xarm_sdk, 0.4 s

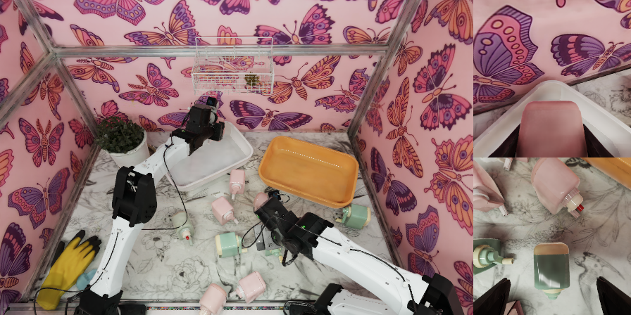R 202 -168 127, 46 7 -89, 18 -98 1, 91. L 634 27 156, 81 -29 -51, -33 -94 0, 56. Camera -132 -60 879, 64 1 -77, 0 -100 -1
right.set_servo_cartesian([202.1, -168.5, 127.1, 179.2, -27.7, 10.8])
right.set_gripper_position(831)
left.set_servo_cartesian([633.6, 27.2, 155.6, -179.5, -59.6, -20.0])
left.set_gripper_position(514)

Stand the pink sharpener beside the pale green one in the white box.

right.set_servo_cartesian([213.6, -161.6, 76.2, 180.2, -28.5, 11.4])
right.set_gripper_position(808)
left.set_servo_cartesian([657.7, 15.5, 93.4, -179.6, -59.9, -19.5])
left.set_gripper_position(142)
